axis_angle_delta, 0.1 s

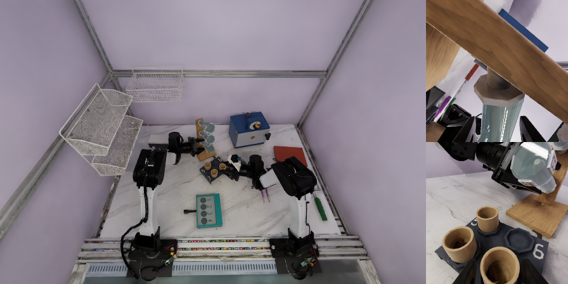R 372 -15 54, 33 92 -23, 94 -34 0, 47. L 502 88 97, 34 -93 -14, 58 8 81, 42. Camera -120 54 882, 63 -1 -78, -1 -100 1

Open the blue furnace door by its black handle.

right position: 0.8 -1.5 4.2; rotation: -0.11 0.11 -0.99 2.9; gripper: 4.7
left position: -1.2 2.3 0.6; rotation: 0.63 0.76 0.19 0.2; gripper: 4.2
